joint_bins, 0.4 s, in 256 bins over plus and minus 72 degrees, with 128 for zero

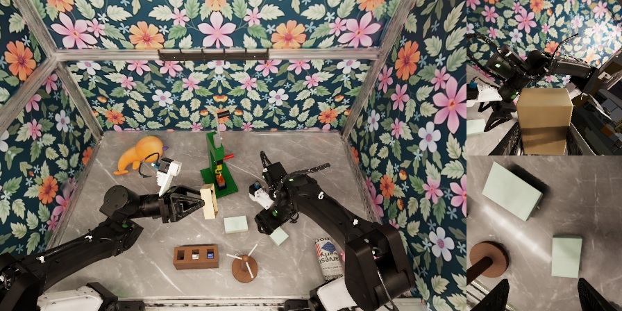R joints 24 84 58 -57 -9 -14, 237 -171 106, 6 20 -98, 63 -77 -12, 69. L joints -31 71 31 59 57 -58, 200 20 320, 1 -99 16, -75 10 66, 46. Camera -125 -60 885, 64 0 -77, -1 -100 -1

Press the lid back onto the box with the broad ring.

128 140 125 132 136 127 192 128 128 128 128 128 128 118
